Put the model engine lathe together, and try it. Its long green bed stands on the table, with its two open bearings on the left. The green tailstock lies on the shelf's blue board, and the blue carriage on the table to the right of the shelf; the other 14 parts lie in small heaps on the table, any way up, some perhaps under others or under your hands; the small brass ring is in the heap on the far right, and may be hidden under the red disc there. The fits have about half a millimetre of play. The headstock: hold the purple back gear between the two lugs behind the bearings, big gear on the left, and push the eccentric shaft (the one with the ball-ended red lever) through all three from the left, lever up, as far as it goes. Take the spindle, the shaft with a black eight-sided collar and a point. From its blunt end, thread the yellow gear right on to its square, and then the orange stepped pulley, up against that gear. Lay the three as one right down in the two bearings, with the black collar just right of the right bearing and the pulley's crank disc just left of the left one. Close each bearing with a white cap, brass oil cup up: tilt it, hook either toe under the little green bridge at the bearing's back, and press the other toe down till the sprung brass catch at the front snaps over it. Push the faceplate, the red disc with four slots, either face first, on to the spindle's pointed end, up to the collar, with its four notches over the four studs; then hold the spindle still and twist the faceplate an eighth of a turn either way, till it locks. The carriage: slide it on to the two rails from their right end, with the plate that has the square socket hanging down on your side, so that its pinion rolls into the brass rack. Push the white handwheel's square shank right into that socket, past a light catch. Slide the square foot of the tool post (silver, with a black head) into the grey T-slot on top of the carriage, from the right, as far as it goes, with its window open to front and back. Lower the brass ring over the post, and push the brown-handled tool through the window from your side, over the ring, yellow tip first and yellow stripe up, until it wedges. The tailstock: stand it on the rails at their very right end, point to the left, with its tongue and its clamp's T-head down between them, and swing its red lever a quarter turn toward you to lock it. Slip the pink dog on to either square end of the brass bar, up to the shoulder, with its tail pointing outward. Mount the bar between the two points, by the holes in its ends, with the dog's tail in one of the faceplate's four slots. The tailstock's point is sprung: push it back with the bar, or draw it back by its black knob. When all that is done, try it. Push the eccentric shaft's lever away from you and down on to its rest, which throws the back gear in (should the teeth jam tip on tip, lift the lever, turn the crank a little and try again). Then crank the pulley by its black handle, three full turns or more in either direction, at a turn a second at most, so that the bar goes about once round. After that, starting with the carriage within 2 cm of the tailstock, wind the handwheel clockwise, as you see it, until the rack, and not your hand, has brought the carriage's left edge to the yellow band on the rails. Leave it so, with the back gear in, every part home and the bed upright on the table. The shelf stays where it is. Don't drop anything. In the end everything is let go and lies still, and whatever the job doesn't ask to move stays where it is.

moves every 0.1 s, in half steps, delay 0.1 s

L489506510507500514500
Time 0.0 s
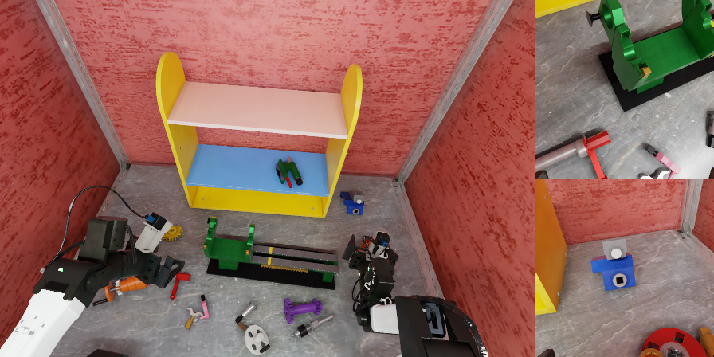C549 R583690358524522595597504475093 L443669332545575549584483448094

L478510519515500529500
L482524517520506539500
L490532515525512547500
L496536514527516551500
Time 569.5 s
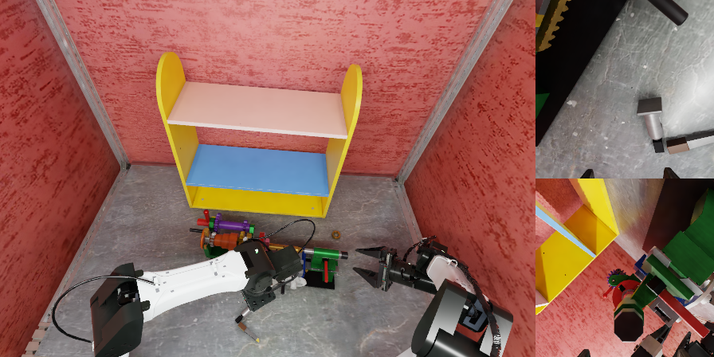C549 R566683338419536547491571430051 L495694318494599514552515416041

L481504459468476501500
L482502462470476502500
L482502465472478503500
L482506472472480506500
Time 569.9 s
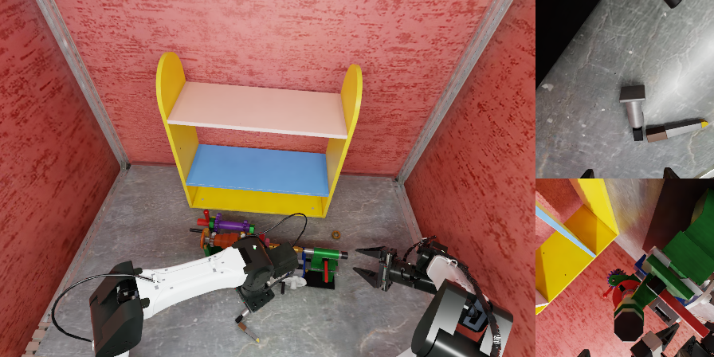C549 R566683338419536547491571430051 L494695315495600506560508420041

L480510480472480506500
L482510484477484507500
L483514482480488509500
L487514480485494509500
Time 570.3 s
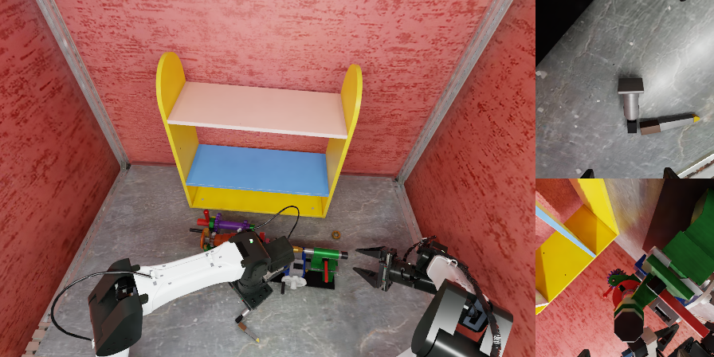C549 R566683338419536547491571430051 L493694315496600499567502426041

L490514479485496509500
L489514481485498509500
L490514482486498510500
L491514485487498509500
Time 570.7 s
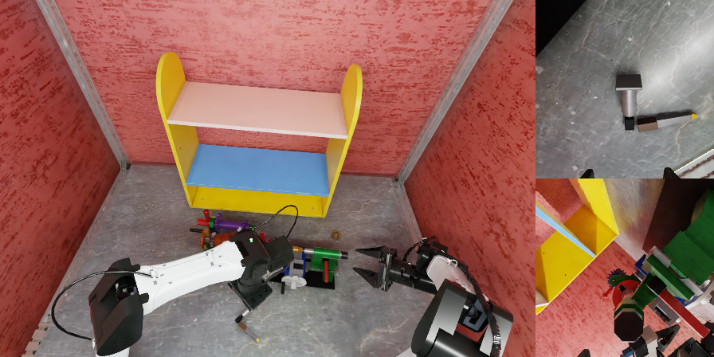C549 R566683338419536547491571430051 L493694314495600496568501426041

L493510488491498506500
L494504494
L497500498
hold
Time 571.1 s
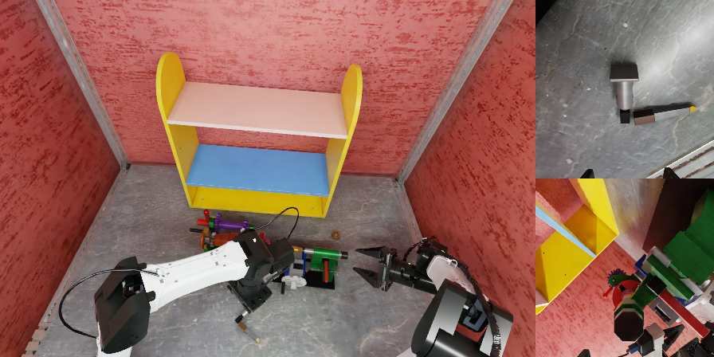C549 R566683338419536547491571430051 L492696312492599492568500427041

hold
hold
L520508513506500490500
L541514521512502481500
L536542518511502483500
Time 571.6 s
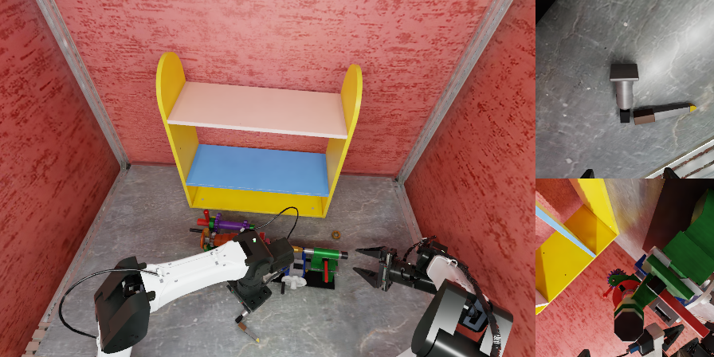C549 R566683338419536547491571430051 L493696313494600493568499427041

L521568511508502488500
L503588499504502498500
L497586498502502501500
L502566501
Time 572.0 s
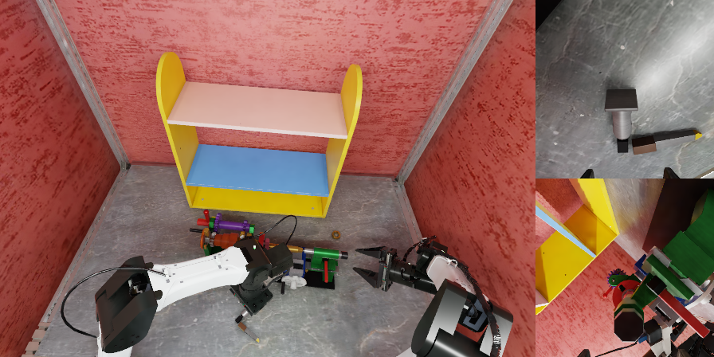C549 R566683338419536547491571430051 L493704313496600494568499427041

L498552496503502499500
L491542492501502503500
L486538489500502504500
L483536489498500506500
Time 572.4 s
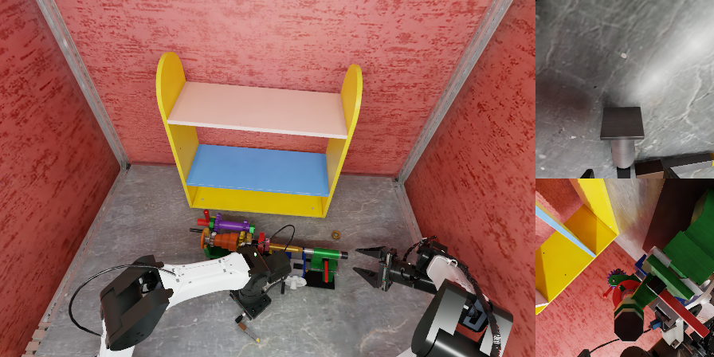C549 R566683338419536547491571430051 L493712313495600494568499427041

L483532489498500506500
L488530492
L493530493
L494530494
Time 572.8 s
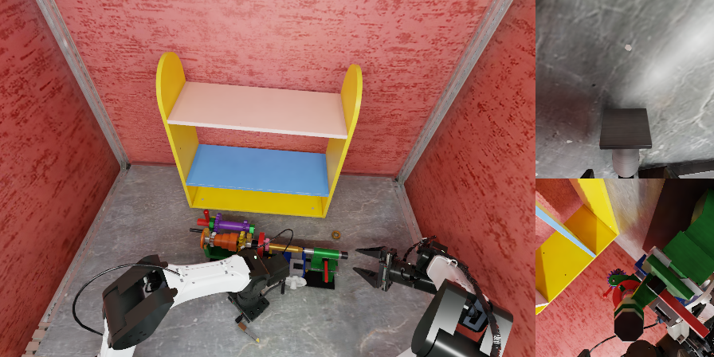C549 R566683338419536547491571430051 L491715312493600493569499427041

L494530494
L494526494
L494524494
L494520494
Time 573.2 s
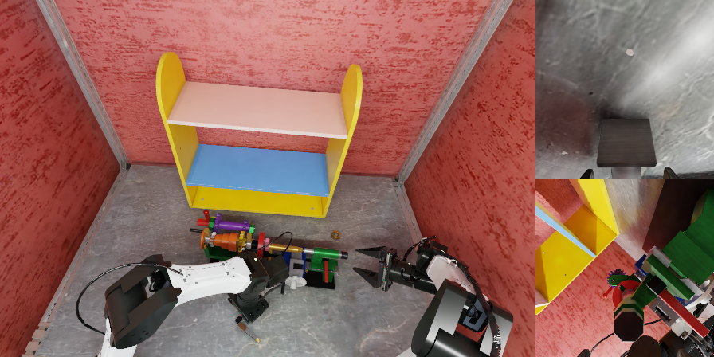C549 R566683338419536547491571430051 L491717312493599493569499427041

L493516496
L493516496
L492514495
L494512494
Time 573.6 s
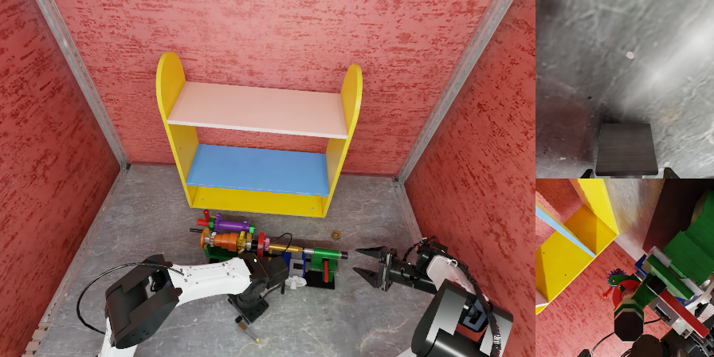C549 R566683338419536547491571430051 L490719312493599493569500427041

L497506498
hold
hold
L500500500500502500460
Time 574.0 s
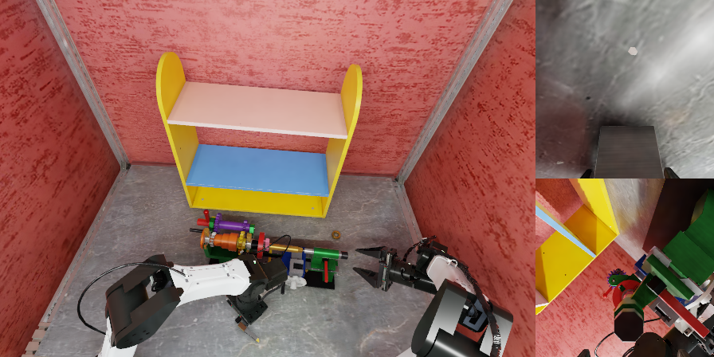C549 R566683338419536547491571430051 L490719311493599493569500427041

L500500500500502500460
L500500500500502500482
L498500499500502500484
L500500500500502500484
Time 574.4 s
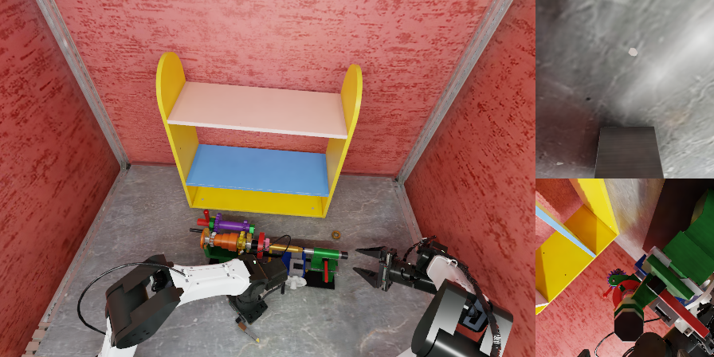C549 R566683338419536547491571430051 L490719311493599493569500427017

L500500500500502500484
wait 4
R509492508505504496500 L488488492497500505490
R518482516508508491500 L476478485492500512490
R525462523519510481500 L484458492497494508490
R530440527530510472500 L494438501502490504490
R520430532540504464500 L522422510514480490490
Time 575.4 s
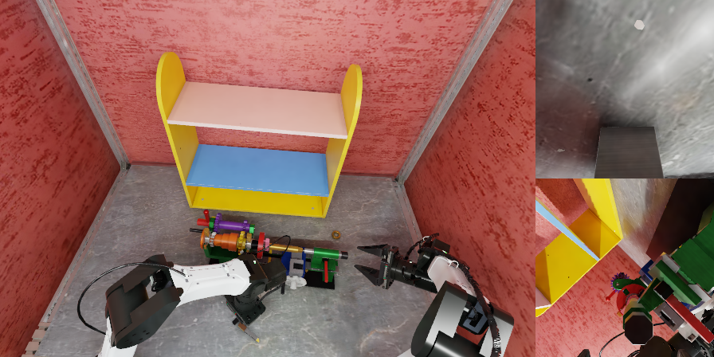C549 R568680341422536552492576435051 L487718310488599490569501427017

R509436534542500460500 L542408513523470479490
R492452538541494462500 L544398502526464471490
R482464543539488461500 L544392495526460467490
R470470547539484461500 L540390500523456465490
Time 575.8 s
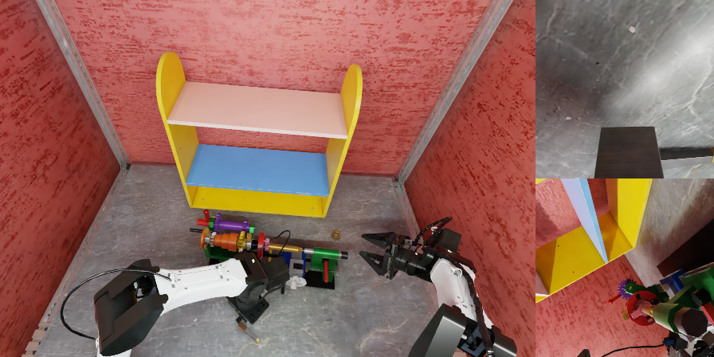C549 R567671345425535557505588453051 L492708310497600499577501436017

R467470552542482460500 L534394506519454462490
R463466554548482459500 L526398519515452462490
R460462555552482460500 L523398531513452458490
R461458553554484461484 L519396541512452455490
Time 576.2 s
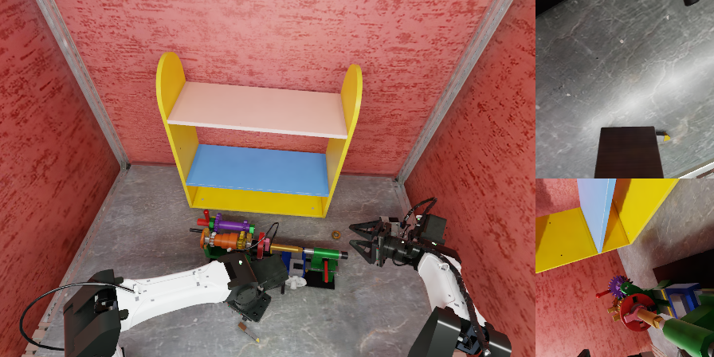C549 R559668351423535553522593470051 L495695309511599506587493451017

R459452552557486463484 L517394547513450454490
R460442551560488465491 L513394554511450453490
R457436548562490466500 L512394555511450450490
R456426543565490468500 L510394559511452450490
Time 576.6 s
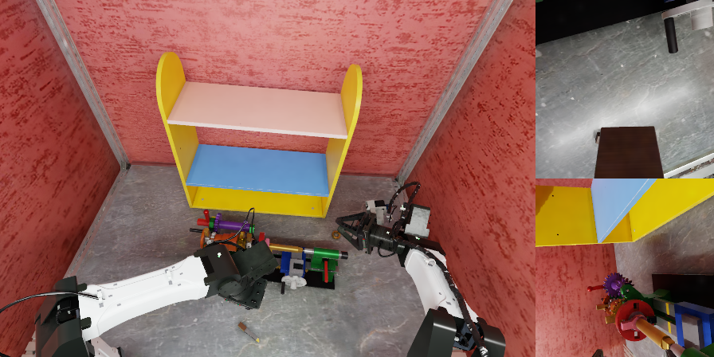C549 R551664356421533551535594493036 L495684315525596515593480470017

R454416539569492471500 L510390559512452448490
R451406535572492473500 L511390557514454449490
R449402531573492475500 L511386557515454448490
R446396525573494478500 L510382559516454446490
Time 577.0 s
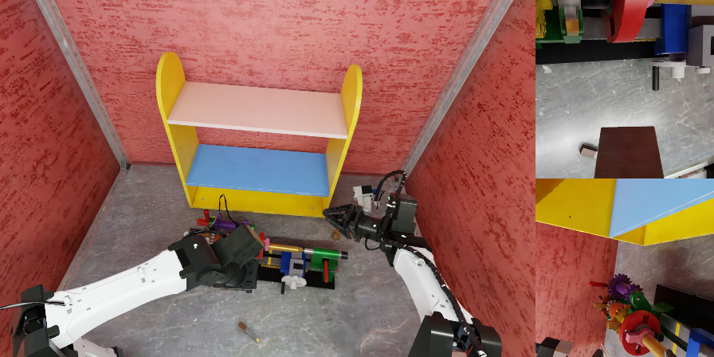C549 R541657359418528550542589520036 L494674322536590525593465490017

R442394520574494481500 L507376564518454445490
R440388512576494485500 L506372565520454444490
R439384506576496489500 L504370567522454443490
R438382501578496493500 L503366569523454441490
